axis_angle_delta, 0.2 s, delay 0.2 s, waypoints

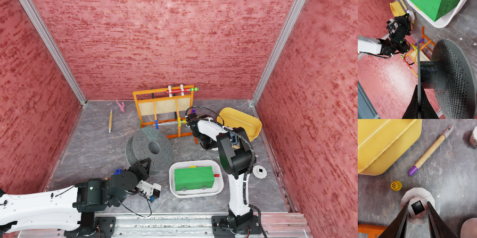R 371 -257 60, 17 -55 -82, -98 -21 -6, 34. L 184 55 237, 83 -43 -35, -1 63 -78, 3. Camera -131 -60 883, 63 -1 -77, -1 -100 0

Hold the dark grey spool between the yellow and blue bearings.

right position: -1.2 -0.8 -1.0; rotation: -0.68 0.73 0.05 5.5; gripper: 1.9
left position: 0.2 0.6 0.1; rotation: 0.28 -0.53 0.80 2.3; gripper: 0.0
